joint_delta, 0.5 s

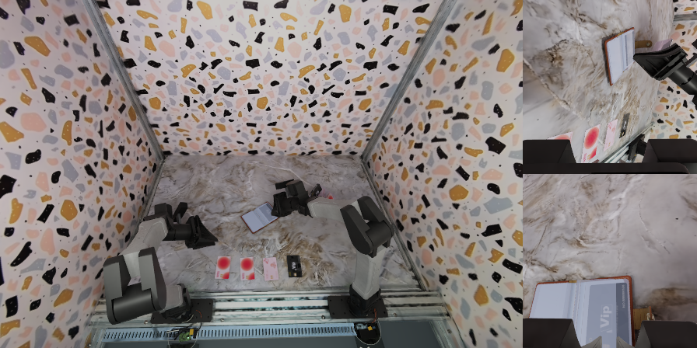R joints 28 112 64 2 -18 10, 373 -35 22, 43 59 -68, 52 -78 -35, 16. L joints 16 78 41 -48 56 -8, 201 209 114, 27 -79 -56, 20 -52 83, 22. Camera -133 61 883, 66 -4 -75, -3 -100 3

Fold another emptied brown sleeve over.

R477512505500396569499 L500500500500500500501
